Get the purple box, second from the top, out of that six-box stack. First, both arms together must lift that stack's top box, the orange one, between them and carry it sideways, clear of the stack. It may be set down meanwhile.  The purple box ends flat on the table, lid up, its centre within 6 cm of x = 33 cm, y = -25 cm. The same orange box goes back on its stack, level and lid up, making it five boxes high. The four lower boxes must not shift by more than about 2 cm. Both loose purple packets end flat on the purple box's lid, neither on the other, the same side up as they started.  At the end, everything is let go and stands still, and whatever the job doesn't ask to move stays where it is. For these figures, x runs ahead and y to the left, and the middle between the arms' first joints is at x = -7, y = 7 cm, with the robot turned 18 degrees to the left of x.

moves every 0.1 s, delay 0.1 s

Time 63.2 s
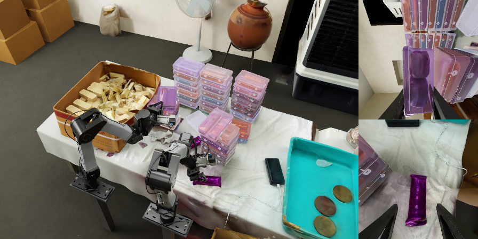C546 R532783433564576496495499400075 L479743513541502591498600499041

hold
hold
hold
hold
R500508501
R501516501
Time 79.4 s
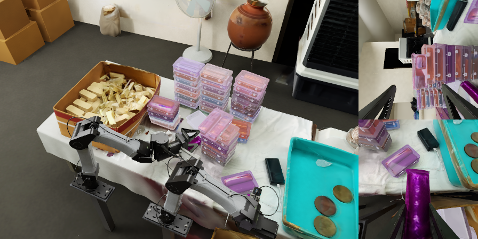C546 R570765378529576559589501455042 L522730448587504549496600499088

L503501514501494498500
L504498511501495498500
L505494511500496497500
L506493511500496497500
L508490511500497496500
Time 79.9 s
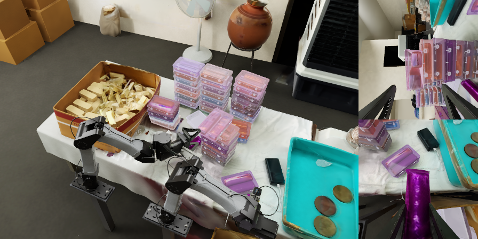C546 R570764378529576559589501455042 L523734452585505552495600500088

L509486510500497495500
L507484508500498495500
L505484506500498495500
L504484504500498495500
L504484503500498495500
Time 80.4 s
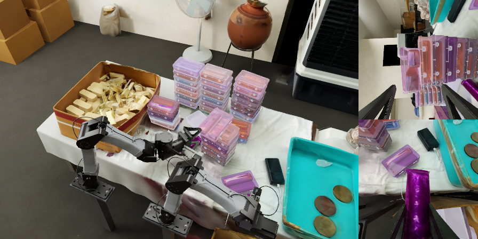C546 R570764378529576559589501455042 L524735454584505554494600500088

L504485503500498495500
L504485503500498495500
L503489503500499497500
L501494502
L500498502
hold
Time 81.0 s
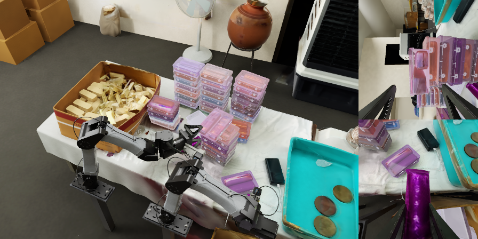C546 R570764378529576559589501455042 L525731454584501554498600500088

hold
L507499505
L514499508
L517499510
L518501508
L512501504500501501492
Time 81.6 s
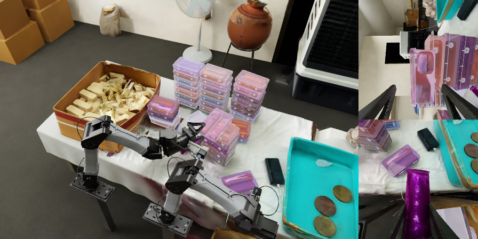C546 R570764378529576559589501455042 L529730458583501556499600500088

L507501499500502501492
L503502496500503501484
L502502496500503501484
L502502496500503501484
L502502496500503501484
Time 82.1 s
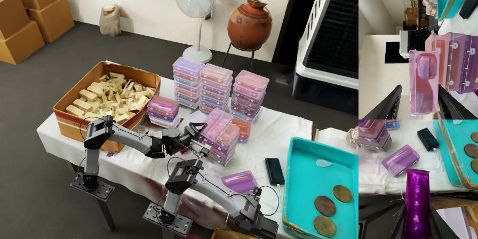C546 R570764378529576559589501455042 L531730459582501557499600500064

L502502497500502501484
L501502498500502500484
L500500499500501500484
L500499499500501499486
L499499499500500499487
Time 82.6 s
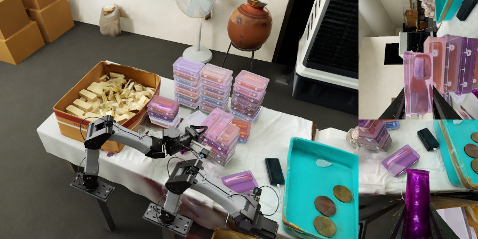C546 R570764378529576559589501455042 L532731458583502555498600500041

L499499499500500500492
L499499500500500500492
L499489500500500499492
L499480499
L499472499
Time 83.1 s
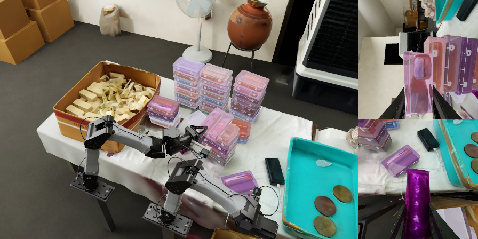C546 R570764378529576559589501455042 L532731458583502555498600500041

L498465499
L497467499500500497490
L496469499500500495490
L495470499500500494490
L495471499500500494490
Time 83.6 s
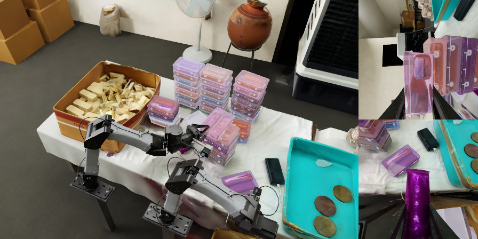C546 R570764378529576559589501455042 L533729458583506555493600500041

L495471499500500494490
L495471499500500494490
L495472500500500494490
L496477500500499495490
L497487500500499497490
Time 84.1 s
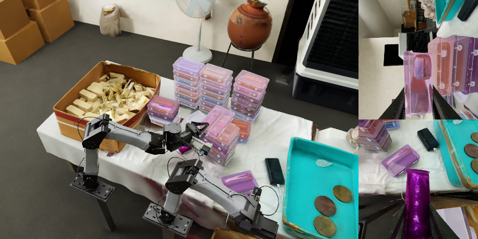C546 R570764378529576559589501455042 L532724458584503555496600500041

L499498500
L500505501
L500505500
L500505500
L500505500
L500505501
L500505501
L500505501
L501505501
L501505501
L501505500
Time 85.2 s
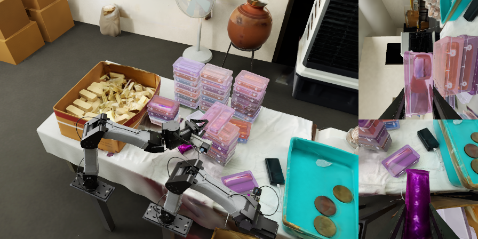C546 R570764378529576559589501455042 L532721458583501555499600500041

L501504500
R500502506500497500500 L494504507500499500490
R499504512500493500500 L486505513500498500490
R497509523500488501500 L475503519500497500490
R495514533500482501500 L465496525500496499490
R493518541500478502500 L461487527500495496490
R493521542501476503500 L461483527500496495490
R493522544501475504500 L466492528501496496490
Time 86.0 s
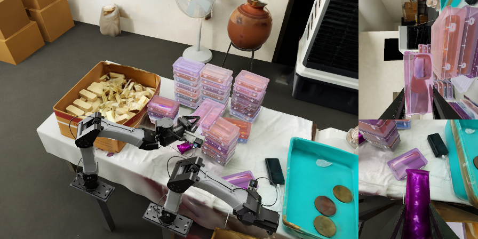C546 R570766388521576562596497471042 L522722468579502561498600499041

R493521543500475504500 L470502529501497497490
R494516543500475502500 L473510529500497499490
R495513542499475501500 L474514529500497501490
R496513540499475500500 L474512528500497500490
R495515540499475500500 L473510527501497499490
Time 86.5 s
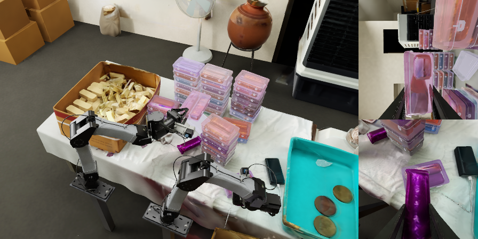C546 R566772406497575566600501504042 L510725482572501569500600499041

R495520535499477500500 L472510527501497499490
R494524531499480500500 L473512526501497500490
R497526520499486500500 L472513525501497500490
R499526511499491500500 L472513524501497500490
R500526504499495501500 L471514523500497500490
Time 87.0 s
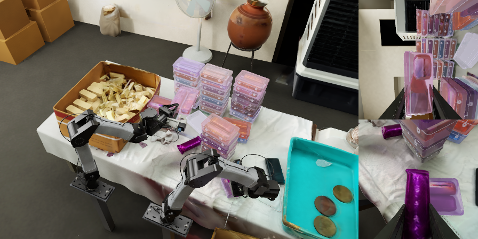C546 R564778419482575563596499529042 L498730496565500576500600499041

R497527502499497503500 L471514522500497501490
R494523502499497505529 L470515521500497500490
R493518502499498505529 L470516520501497500490
R494514502499498504515 L469518519501497500490
R494513502499498504500 L470522517500497502490
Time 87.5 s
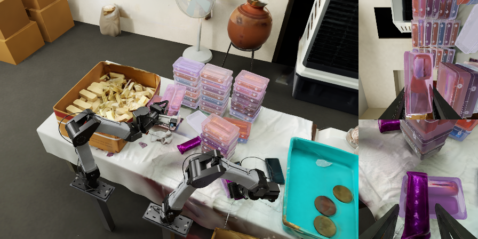C546 R565782419482576563595497530070 L486736508557500582501600500041

R495512502499498504500 L481519509
R495512502499498504500 L484521507499500503490
R495511502499498503500 L486521506499501502490
R496507502 L484524508499500503490
R498503501 L490524505498501504490
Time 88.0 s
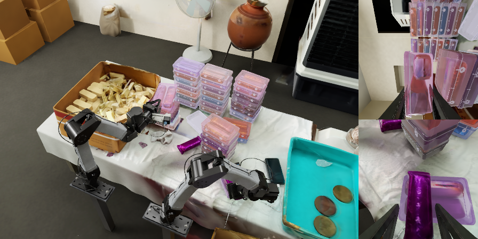C546 R563784420479575563595500531070 L476739513552498585502600501041

L495526501498502504490
L498525499498502503490
L498527499498502503490
L498524499498502504490
L498522498498502504490
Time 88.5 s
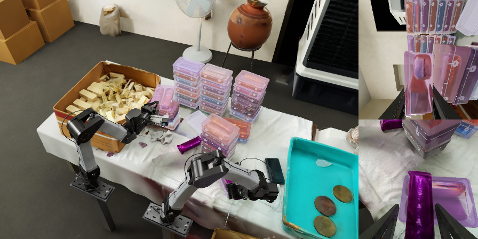C546 R563785420479575562595501532070 L474744515551499586502600500041

L499520498498502503490
L499522498499502503490
L499523498498502503490
L499521498498502504540
L499516498498502503540
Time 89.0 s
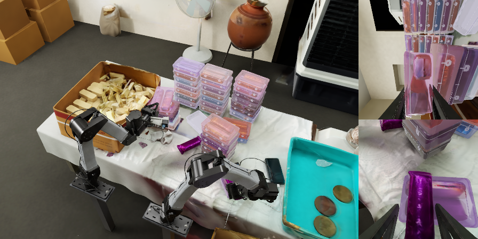C546 R563785420479576562595501532070 L474747515551499586502600501049

L499515498498502503530
L499516498498502504509
L499517498497502504500
L499518498497502504500
L500514498498502504500
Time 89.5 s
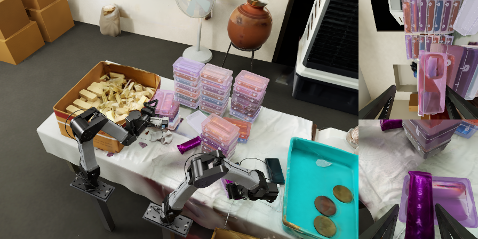C546 R563785420479576562595501532070 L474748515551499586502600501088

L500510498499501503500
L500502499
L500499500
L500498500
L500497500
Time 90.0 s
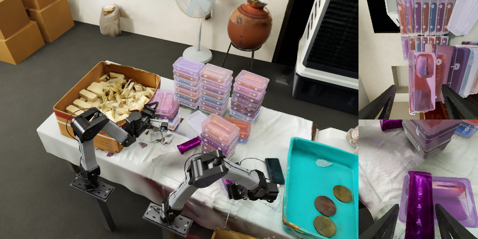C546 R563785420479576562595501532070 L474751514552501585499600499088

L500498500
L500497500
L500497500
L500497500
L500496500
L500496500
L500495500
L500495500
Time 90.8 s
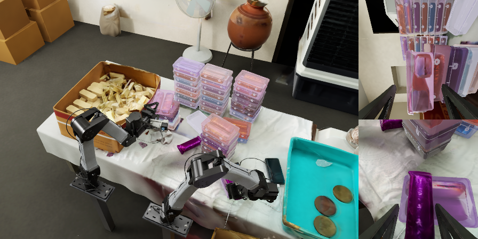C546 R563785420479576562595501532070 L474751514552502585498600499088

L500495500
L500495500
L500495500
R501490500 L495494493
R501480500 L491494486
R502466500 L485496475
R507453501500501496500 L482500469
R502448504498504494500 L482501464496499501500
R495446508496506493500 L482501464494497500500
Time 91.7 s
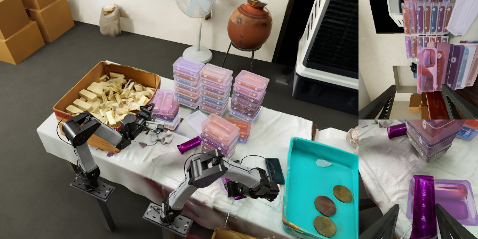C546 R561779420474575561595506532070 L469748507553501585499600500088

R486449511493510494505 L480496468491496500500
R480454512492513496505 L477492473488494499500
R475463511491516499500 L475479486488494498500
R473471509491517501500 L477467498488494496500
R480479506492515501500 L485461506492495494500
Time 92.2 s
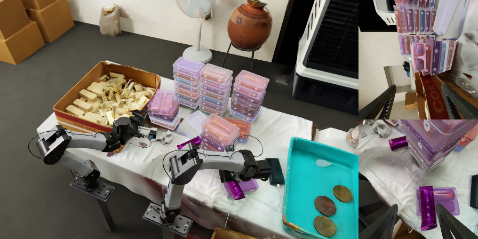C546 R553762426485581557597502523075 L459747494550520584490598483088

R481480508492516501500 L486452511494496491500
R480480510491517500500 L485457510493499493500
R482481509492516500500 L489464508494500494500
R483479511492518499500 L491462505495502493500
R482478515491521499500 L488465504493502495500
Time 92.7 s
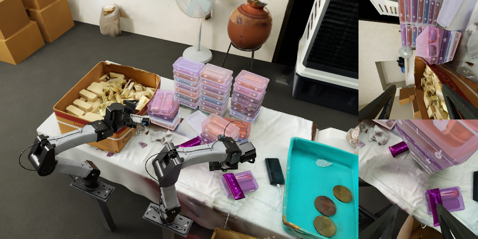C546 R545756431491586551599504510075 L451734497544527585493596473088

R479477521490522499500 L483465507492502495500
R481475523490524499500 L482463508492503495500
R486475524491526498500 L487469507493504495500
R487473525492526497500 L493475506495505495500
R485477525492526497500 L502485504497505497500
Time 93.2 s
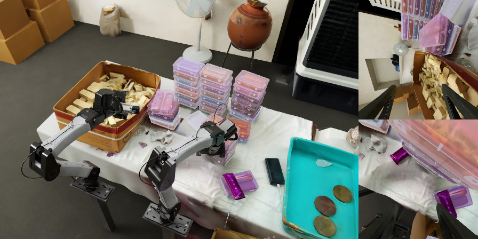C546 R533751443498592538599505491075 L440722500543538582495592461088

R484481525491526497500 L506494503498505498500
R484489524490525498500 L508498503498504499500
R483492524491525497500 L506499503
R483494524492524495500 L505499504
R482495524493524493500 L504498504
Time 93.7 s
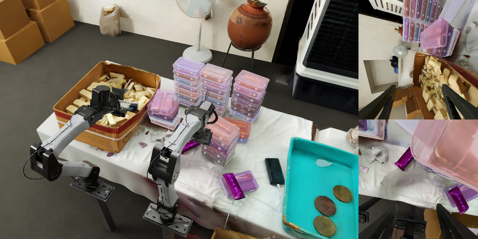C546 R520749455504597524596503471075 L440720500546538580496591459088

R483497525495523492500 L503498503
R483499525496523491500 L502498502
R485502525497523490500
R486504526499523489500
R490507528501523489500
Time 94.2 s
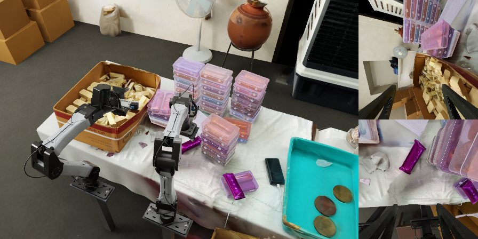C546 R508754466513599510589493454075 L441720501547539579495591458088

R493509529503523489500
R500513530506524490500
R505515533509524491500
R513517532510523493500
R517518530510521494500
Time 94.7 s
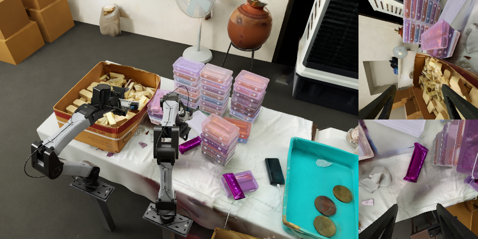C546 R503765477523597505574486435075 L441720501547539579495591458088

R522519525509519495500
R524519518508517496500
R522515510505514496500
R523515502502512496500
R522514501502510496500
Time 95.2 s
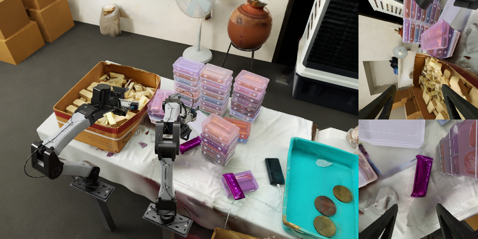C546 R506774486525596510562492422075 L441720501547539579495591458088

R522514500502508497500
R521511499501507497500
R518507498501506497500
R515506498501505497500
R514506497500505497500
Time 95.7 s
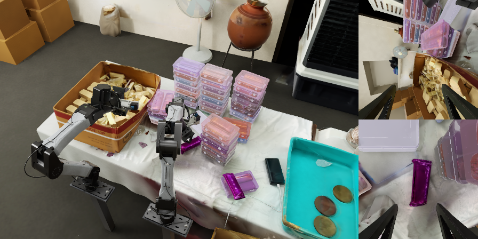C546 R509780487526596511557494418075 L441720501547539579495591458088

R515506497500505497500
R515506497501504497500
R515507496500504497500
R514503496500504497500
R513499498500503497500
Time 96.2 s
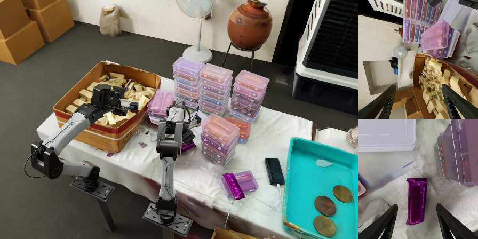C546 R511783486526596511555494417075 L441720501547539579495591458088

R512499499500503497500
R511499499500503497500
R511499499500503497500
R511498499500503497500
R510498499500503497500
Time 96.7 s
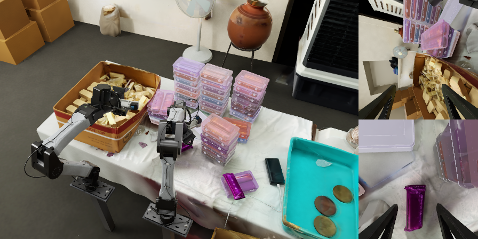C546 R512783486527596511555494417075 L441720501547539579495591458088

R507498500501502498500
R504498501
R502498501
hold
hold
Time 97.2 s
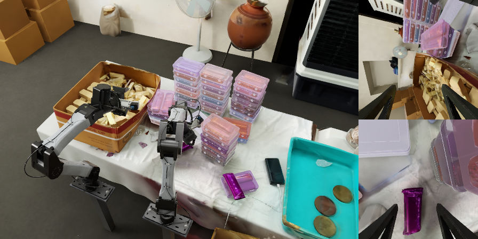C546 R514783486529595510553493415075 L441720501547539579495591458088

hold
R496499499501499502500
R493499498501499505500
R487499496501498509500
R483498495502498511500
R482497495502498511500
R483493496503497511500
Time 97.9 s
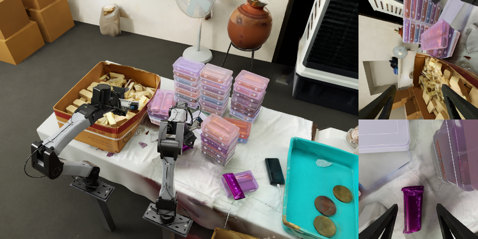C546 R512785485524597509553495416075 L441720501547539579495591458088

R484489498504498511500
R485488498504498510500
R484488497504497510500
R484489496504497510500
R487489497504497508500
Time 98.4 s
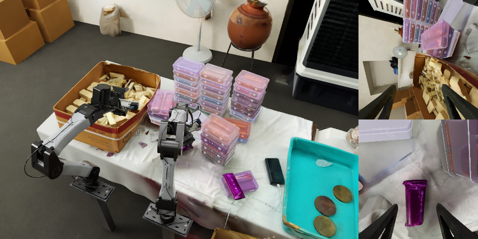C546 R508786484515598510554500416075 L441720501547539579495591458088

R490488499504498506500
R492488500504498504500
R493488501503498503500
R494488501503498503500
R494488501504498503500
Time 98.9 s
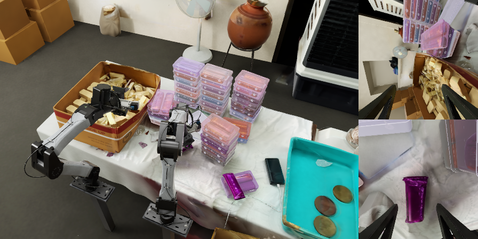C546 R507786483511599511554503416075 L441720501547539579495591458088

R495489501503498502500
R496493500
R497499499
R498501499
R499501499
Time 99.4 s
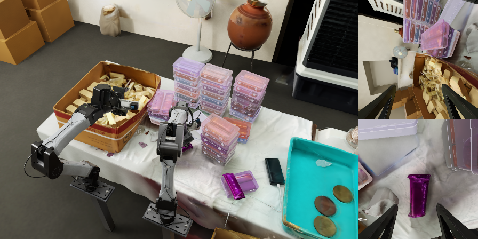C546 R506783484509599514555507417075 L441720501547539579495591458088

hold
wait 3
R499509499
R498517498500499500500
R498525497
R498529497
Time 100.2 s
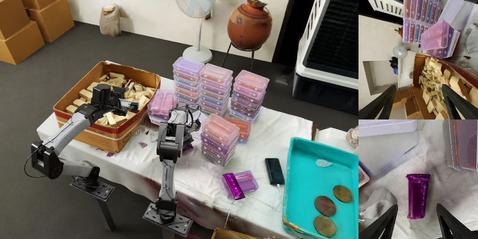C546 R506785483509599514555507417075 L441720501547539579495591458088

R498527499
R498526498
R499526498
R498527497497499500500
R498523497497499501495
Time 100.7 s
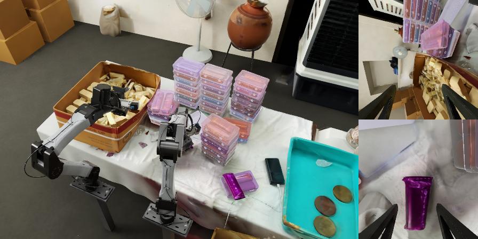C546 R506791483509598517556509417075 L441720501547539579495591458088

R498518497497499501495
R499514499497500500490
R499514499497500500490
R499513499498500500490
R499510500499500500490
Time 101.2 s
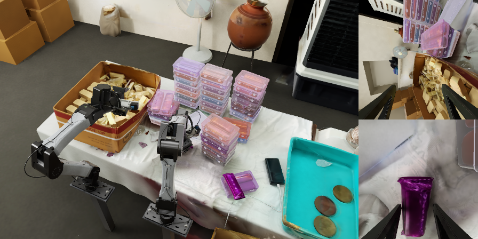C546 R505794482509598515556507417060 L441720501547539579495591458088

R499505499499500500490
R499503499499500500490
R499502499499500500490
R499501499499500500490
R499501500499500500490
